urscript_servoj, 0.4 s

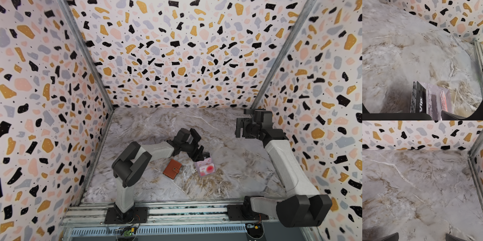R joints 0 72 71 -41 1 0, 335 -305 233, 75 -1 -66, 0 -100 1, 73. L joints -42 109 65 7 35 1, 283 -84 81, 10 -87 -49, -90 -29 33, 62. Camera -133 61 883, 66 -4 -75, -3 -100 3
servoj([0.0063, 1.2514, 1.2427, -0.7186, 0.0096, -0.0029]) # right
rq_move(2) # right
servoj([-0.7326, 1.9085, 1.1407, 0.1262, 0.6164, 0.0165]) # left
rq_move(42) # left

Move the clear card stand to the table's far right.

servoj([-0.7487, 1.9308, 1.1051, 0.2131, 0.6001, 0.0026]) # left
